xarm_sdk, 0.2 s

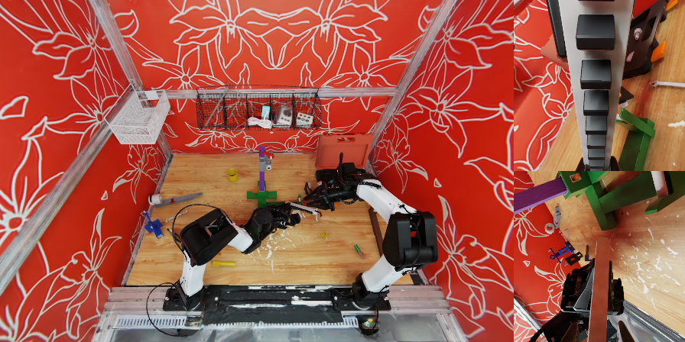R 314 -139 164, 6 84 -54, -41 -47 -78, 27. L 323 -66 113, 71 -69 -15, -54 -39 -75, 16. Camera -138 59 881, 65 1 -76, 0 -100 -1
right.set_servo_cartesian([313.9, -138.8, 163.8, -124.4, 18.6, -16.4])
right.set_gripper_position(234)
left.set_servo_cartesian([322.6, -66.2, 112.9, -101.5, -40.4, -126.4])
left.set_gripper_position(138)

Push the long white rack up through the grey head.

right.set_servo_cartesian([299.6, -138.2, 168.6, -124.7, 26.2, -20.0])
right.set_gripper_position(238)
left.set_servo_cartesian([322.6, -66.1, 112.7, -101.6, -40.4, -126.4])
left.set_gripper_position(0)
